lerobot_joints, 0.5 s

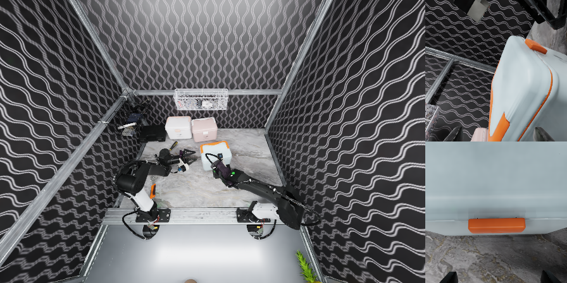R joints 51 72 45 -26 27 30, 261 -105 127, 68 13 -72, 19 -98 0, 68. L joints -14 100 35 65 64 72, 324 69 172, 22 -98 -2, -32 -5 -95, 61. Camera -119 -57 879, 63 0 -78, 0 -100 0
{"right_j1.pos": 50.6, "right_j2.pos": 72.2, "right_j3.pos": 44.9, "right_j4.pos": -25.8, "right_j5.pos": 26.8, "right_j6.pos": 30.4, "right_grip.pos": 71, "left_j1.pos": -14.0, "left_j2.pos": 100.3, "left_j3.pos": 34.5, "left_j4.pos": 64.7, "left_j5.pos": 63.6, "left_j6.pos": 72.4, "left_grip.pos": 63}

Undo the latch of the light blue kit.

{"right_j1.pos": 46.0, "right_j2.pos": 79.1, "right_j3.pos": 52.3, "right_j4.pos": -29.1, "right_j5.pos": 21.9, "right_j6.pos": 27.9, "right_grip.pos": 70, "left_j1.pos": -14.0, "left_j2.pos": 100.3, "left_j3.pos": 34.5, "left_j4.pos": 64.7, "left_j5.pos": 63.6, "left_j6.pos": 72.4, "left_grip.pos": 62}
